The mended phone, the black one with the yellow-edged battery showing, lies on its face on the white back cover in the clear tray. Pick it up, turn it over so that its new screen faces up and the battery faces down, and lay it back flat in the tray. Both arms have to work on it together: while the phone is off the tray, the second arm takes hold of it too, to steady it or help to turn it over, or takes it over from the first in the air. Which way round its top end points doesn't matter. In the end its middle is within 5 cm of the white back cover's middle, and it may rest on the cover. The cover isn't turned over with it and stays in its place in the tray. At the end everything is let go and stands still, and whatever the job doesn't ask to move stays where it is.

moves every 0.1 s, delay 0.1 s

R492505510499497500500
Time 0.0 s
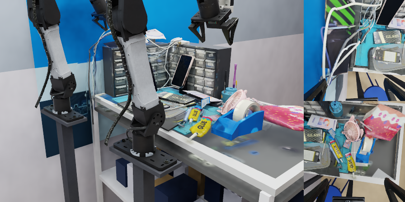C518 R552528477532588535574500432093 L459527573536587533569499428093

R484511520497493501500
R477516529496490501500
R476516531496490501500
R478517531496492500500
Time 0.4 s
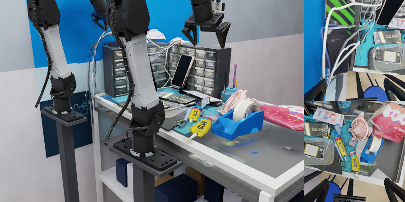C518 R546532483526590535580500441093 L459527573536587533569499428093

R487511522497496499500
R488514523497495500500
R487516525497494500500
R481520531496491500500
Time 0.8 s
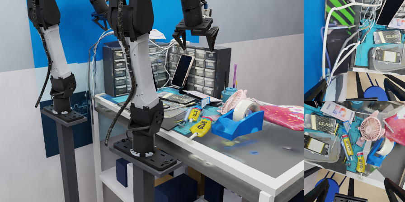C518 R539536491522592534586498449093 L459527573536587533569499428093

R486515524497493500500
R487515523496493500500
R486516525496492500500
R480521530495489500500
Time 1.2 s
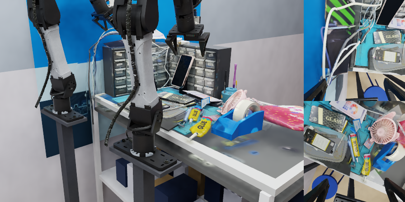C518 R533542499517593532591497459093 L459527573536587533569499428093

R485517523496492500500
R486518522496492500500
R484519524496490499500
R479523529495487500500
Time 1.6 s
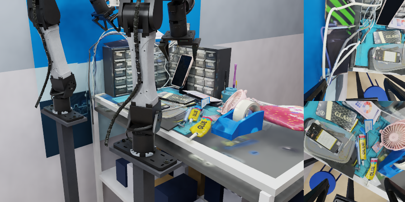C518 R527547506513595529595496470093 L459527573536587533569499428093

R478527531493484500500
R480528530493483500500
R482523527494484499500
R482521527496482499500
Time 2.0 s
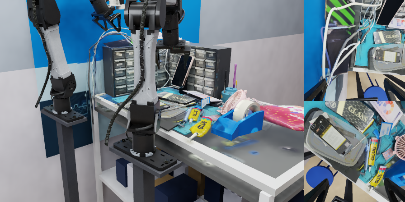C518 R520557515507597522599496486093 L459527573536587533569499428093

R481520529496480499500
R485516525497483499500
R484519525496481500500
R483522524495479500500
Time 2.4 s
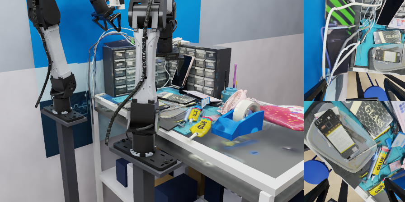C518 R515565522504599516600495503093 L459527573536587533569499428093

R487516520497482500500
R486521519495480500500
R486522517495479500500
R488517515496482501500
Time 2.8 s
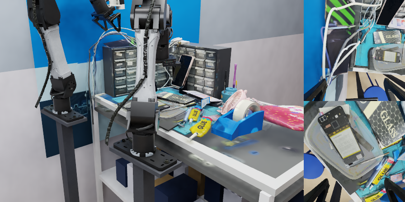C518 R511573527503599511598495521093 L459527573536587533569499428093

R488519511495482501500
R490516509495483501500
R491516510496483501500
R491513507496486501500
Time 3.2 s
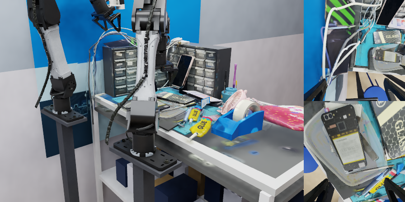C518 R509579531502600506593496537093 L459527573536587533569499428093

R493511504496487501500
R494509504497489501500
R494508504497489501500
R494509503497490501500
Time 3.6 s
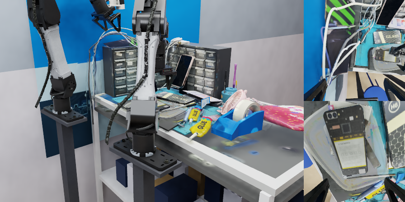C518 R508583532501600503588497546093 L459527573536587533569499428093

R494509503497490501500
R494509502497491501500
R495509502497491501500
R495507502497493501500
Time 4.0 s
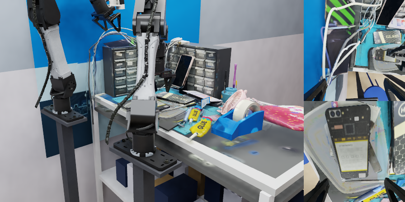C518 R507586533501600501585498553093 L459527573536587533569499428093

R495504502498495501500
R496501502499497501500
R496500501
R496500501
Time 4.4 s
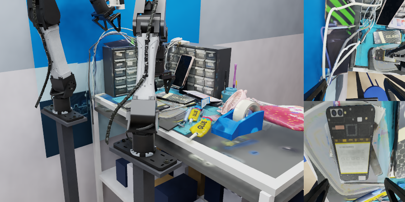C518 R507587533501600500583499556093 L459527573536587533569499428093

R496500500
R496500500
R497501498
R498501497
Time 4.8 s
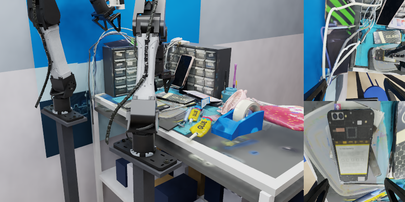C518 R507587534501600501582499557093 L459527573536587533569499428093

R498501497
R499500498
hold
hold
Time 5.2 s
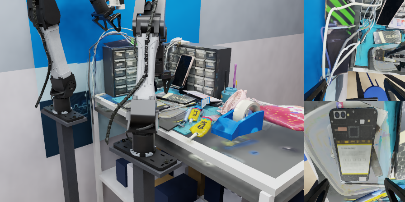C518 R506587533500600499582500557093 L459527573536587533569499428093

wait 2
R499506500
R497513500501500499500
R497519500
R498522500502500499500
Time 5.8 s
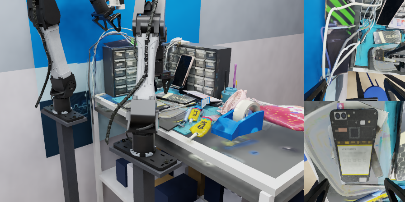C518 R506588533500600500582500558093 L459527573536587533569499428093

R500520501
R501517502
R501514502
R501514502
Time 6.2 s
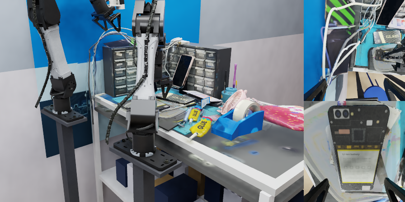C518 R505593533500600500581499558093 L459527573536587533569499428093

R501515500
R501516499
R501514499
R501510499
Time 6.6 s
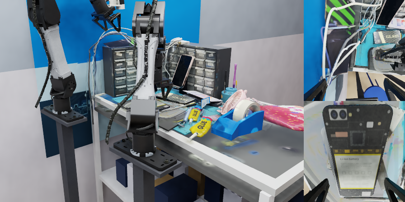C518 R505596533500600501581499558093 L459527573536587533569499428093

R501508499
R501506498
R501506497
R501506497
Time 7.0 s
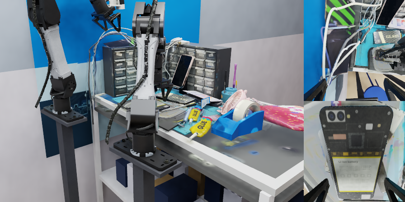C518 R505597534500600502581499558093 L459527573536587533569499428093

R501505497
R501502499
hold
hold
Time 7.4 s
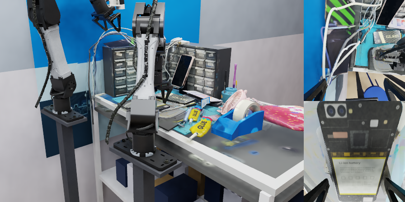C518 R505598533500600501581499558093 L459527573536587533569499428093

hold
hold
hold
R500499500500500500468
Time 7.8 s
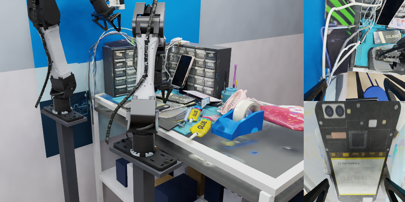C518 R505598533501600501582499558093 L459527573536587533569499428093

R500499500500500500468
R500499500500500500483
R500499500500500500490
R500499500500500500490
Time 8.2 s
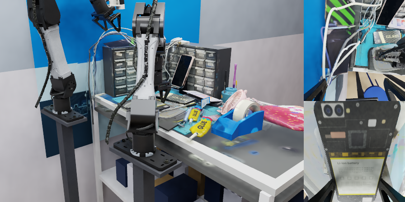C518 R505598533501600501582498558072 L459527573536587533569499428093

R500499500500500500490
R500490499 L502497496501502496500
R500481499 L505495492501504491500
R500470499503502502490 L508492486502508486500
R500459500506504504490 L511487482504511481500
R500453502513507508490 L514486482504512480500
R499449504520510512490 L516487483504513480500
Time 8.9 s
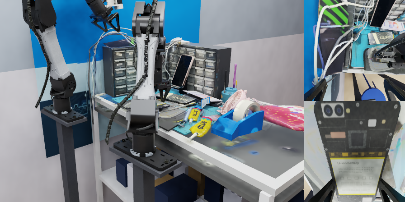C518 R505595531500600500582500557072 L460527569546583531565492425093

R500452503523512516490 L518488485504513481500
R500458503524513517490 L518490485504513481500
R499463506525511518490 L518489483504514481500
R497463510527510518490 L517488482505514481500
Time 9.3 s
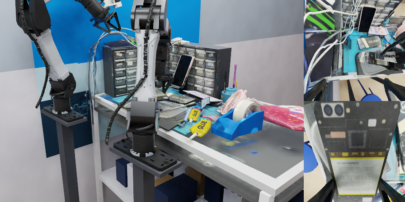C518 R505585528489598515588503547072 L463527564562574527556483419093

R496460511529509519490 L518488482505515481500
R497457513530508519490 L518489481505515480500
R497456513531507519490 L518491480505516480500
R497455513532506518490 L518491479505516480500
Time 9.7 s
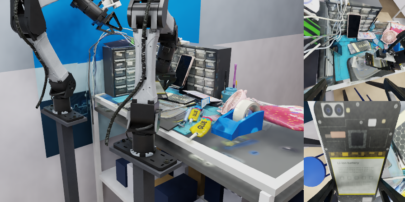C518 R505579525477591535592509537072 L466527558575563520543477413093

R497455512533504518490 L519490478506517480500
R497453511534502518490 L520490478506518480500
R498452511535500517490 L520491477506519479500
R497450510536499516490 L521492475506520479500
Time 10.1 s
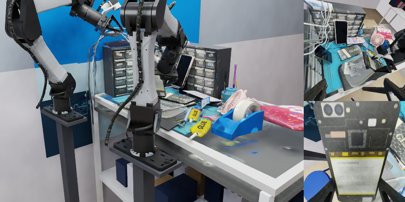C518 R505574523467577555593518532072 L470528552586550511528472408093

R497449508537496515490 L522492473506522479500
R497448506538494514490 L522491471506522479500
R497447505538492512490 L522492471506523478500
R496446503539490510490 L522494470506523478500
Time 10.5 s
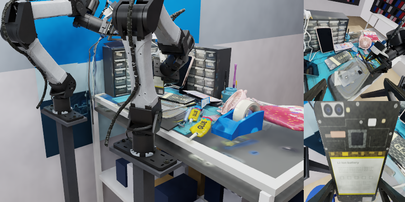C518 R505569521458556571591526534072 L476531545593536496506472404093

R495446501539487508490 L522494470507524478500
R495446498539486506490 L522492470508524478500
R495447496538484503490 L522492470509525478500
R493449493537482500490 L523493471509525479500
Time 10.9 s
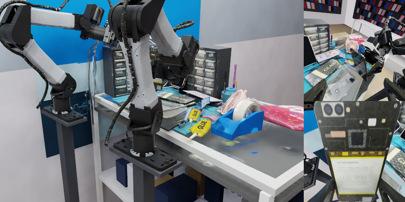C518 R504563520448531580585528545072 L483535536595520476481476405093

R493454493534481496490 L522494474508524481500
R493461492529482494490 L519494477508521483500
R494466491525485493490 L514492480508518484500
R495472492520489493490 L507489485508513486500
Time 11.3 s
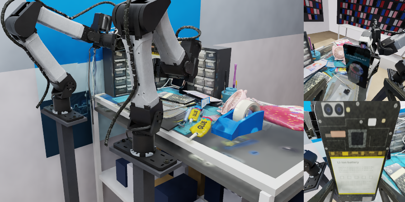C518 R503555520437510577578518560072 L491538529589509456458482411093

R497478493516492493490 L505490487507511488500
R498482494512494494490 L504493488505510491500
R500485495510495494490 L505497488504510493500
R501487496509496495490 L504499489503509494500
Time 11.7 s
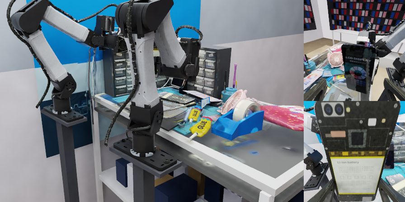C518 R502552518432504573573511567072 L494537526585504447448491415093

R502489497508497495490 L504500490503508494500
R501490498508498495490 L503500490503508494500
R500491499506498496490 L504500490503508495500
R500494500504499498490 L502499492503506496500
